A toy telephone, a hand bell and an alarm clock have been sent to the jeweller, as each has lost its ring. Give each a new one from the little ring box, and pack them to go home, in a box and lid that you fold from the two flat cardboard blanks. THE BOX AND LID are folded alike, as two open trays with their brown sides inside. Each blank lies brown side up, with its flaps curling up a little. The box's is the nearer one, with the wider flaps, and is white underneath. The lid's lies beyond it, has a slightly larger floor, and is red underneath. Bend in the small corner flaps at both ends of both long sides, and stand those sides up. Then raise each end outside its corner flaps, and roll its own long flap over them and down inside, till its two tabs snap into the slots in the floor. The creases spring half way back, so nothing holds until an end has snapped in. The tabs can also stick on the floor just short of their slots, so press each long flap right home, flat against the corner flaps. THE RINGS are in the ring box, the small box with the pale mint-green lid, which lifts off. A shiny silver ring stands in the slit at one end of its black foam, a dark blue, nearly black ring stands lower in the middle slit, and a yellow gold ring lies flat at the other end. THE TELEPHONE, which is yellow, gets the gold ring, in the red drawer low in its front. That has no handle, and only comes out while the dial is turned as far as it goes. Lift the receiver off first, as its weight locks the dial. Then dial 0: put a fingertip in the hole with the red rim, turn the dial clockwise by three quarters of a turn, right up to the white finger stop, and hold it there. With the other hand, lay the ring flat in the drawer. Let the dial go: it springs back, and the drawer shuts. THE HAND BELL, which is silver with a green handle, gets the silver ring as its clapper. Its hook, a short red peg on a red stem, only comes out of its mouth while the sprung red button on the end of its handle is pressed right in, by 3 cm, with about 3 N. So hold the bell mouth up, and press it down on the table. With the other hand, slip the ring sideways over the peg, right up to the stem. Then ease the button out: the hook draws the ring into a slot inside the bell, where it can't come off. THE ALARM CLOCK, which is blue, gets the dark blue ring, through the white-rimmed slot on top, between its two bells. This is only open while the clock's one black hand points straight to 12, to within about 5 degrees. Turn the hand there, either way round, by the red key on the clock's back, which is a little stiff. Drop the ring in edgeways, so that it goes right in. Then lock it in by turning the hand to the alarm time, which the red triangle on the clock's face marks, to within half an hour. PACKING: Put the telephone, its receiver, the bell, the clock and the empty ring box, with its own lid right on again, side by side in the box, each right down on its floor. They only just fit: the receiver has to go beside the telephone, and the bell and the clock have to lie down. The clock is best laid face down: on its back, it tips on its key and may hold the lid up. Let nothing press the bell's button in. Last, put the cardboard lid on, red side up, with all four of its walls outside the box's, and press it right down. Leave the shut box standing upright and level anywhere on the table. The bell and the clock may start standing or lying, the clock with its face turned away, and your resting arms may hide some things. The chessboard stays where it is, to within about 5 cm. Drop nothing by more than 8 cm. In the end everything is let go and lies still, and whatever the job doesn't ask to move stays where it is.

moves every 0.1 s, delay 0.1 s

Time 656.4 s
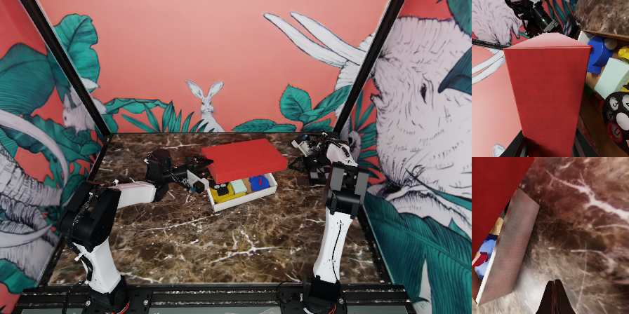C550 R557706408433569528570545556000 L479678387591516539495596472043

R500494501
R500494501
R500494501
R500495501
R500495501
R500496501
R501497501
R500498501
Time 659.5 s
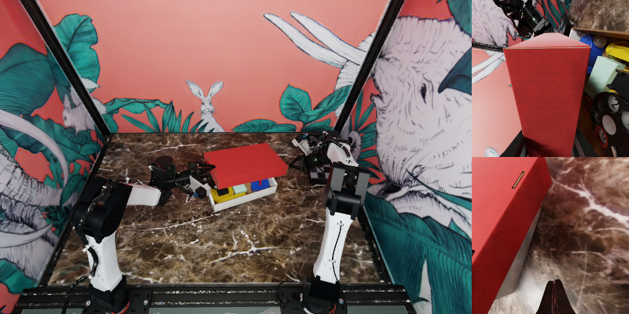C550 R557704409433569529570544557000 L480687387591515538495597474043

R500502499 L497511497
R500502500 L497508498
R500502499 L497507499498498501490
R500502499 L497508498498498501490
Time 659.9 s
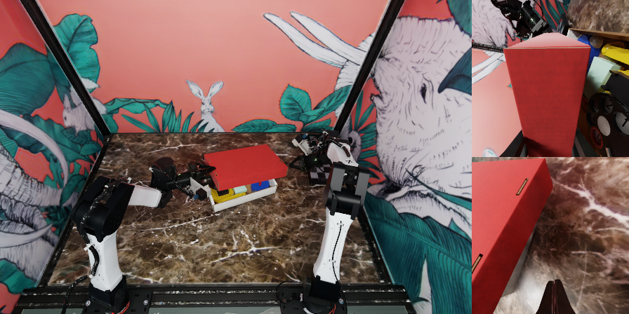C550 R557704409433569529570544557000 L480688387591515538495597475043

R500502500 L497509498497498501490
R500502499 L497509498497498501490
R500502499 L497509498497498501490
R500502500 L497509498497498501490
R500502499 L497509498497498501490
R500502499 L497509498497498501490
R500502499 L497509498497498501490
R500502499 L497508499497498501490
R500502499 L498506500498498501490
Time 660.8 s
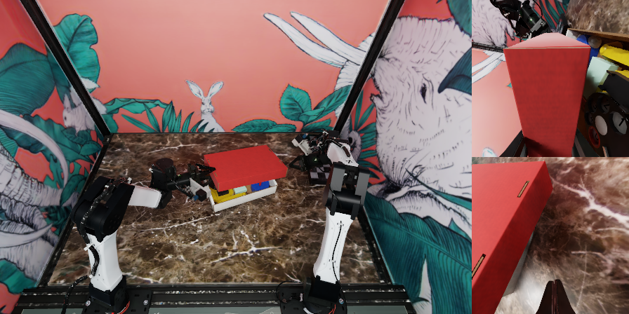C550 R557704409433569529570544557000 L480689386591515538495597474043

R500502499 L498503501
R500502499 L499502500
R500502499 L499502500
R500502499 L499502500
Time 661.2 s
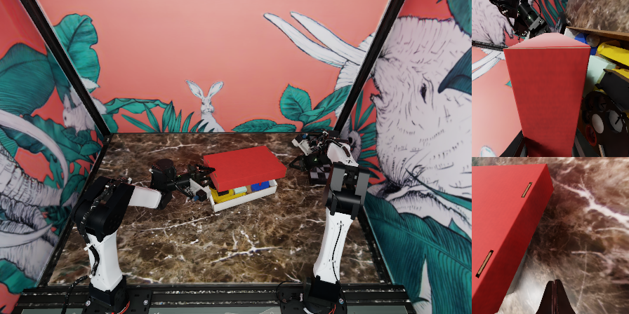C550 R557704408433569529570544557000 L480690386591516539495596473043

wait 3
L499501498499501500490
L499501496
L499501494499503500490
L499500493499504500490
L499498493500505500490
L499498492500505500490
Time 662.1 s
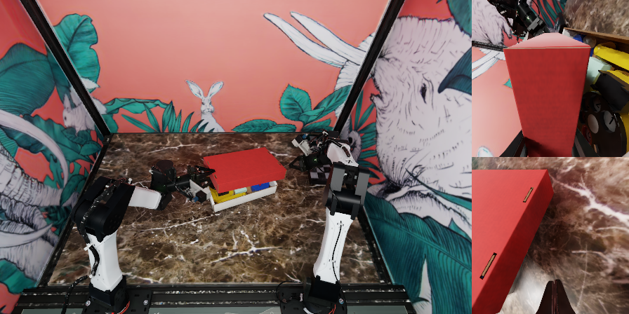C550 R557705408433569529570544557000 L480691386591516538494596472043

L498498491500506500490
L498498490500506500490
L498499491502505501490
L499501492505505502490
